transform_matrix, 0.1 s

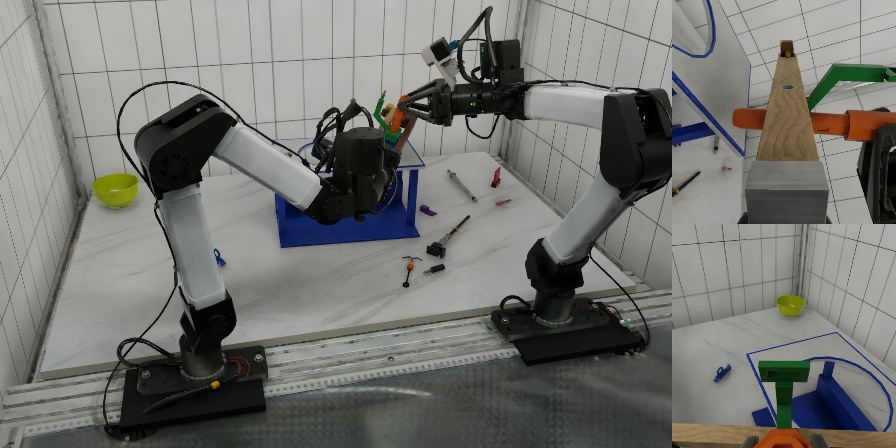R 298 -114 323, 46 87 -15, 89 -46 4, 23. L 224 -52 254, 88 -47 -4, -10 -27 96, 24. Camera -759 259 685, 85 -19 -49, -22 -98 0
right matrix: 0.036 0.887 0.460 0.298 0.155 -0.459 0.875 -0.114 0.987 0.040 -0.154 0.323; gripper: 0.023
left matrix: 0.459 -0.101 0.883 0.224 0.843 -0.265 -0.468 -0.052 0.281 0.959 -0.036 0.254; gripper: 0.024

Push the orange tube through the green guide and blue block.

right matrix: 0.086 0.884 0.459 0.302 0.175 -0.467 0.867 -0.113 0.981 0.006 -0.195 0.305; gripper: 0.000
left matrix: 0.469 -0.123 0.875 0.222 0.842 -0.238 -0.484 -0.055 0.268 0.963 -0.008 0.261; gripper: 0.000
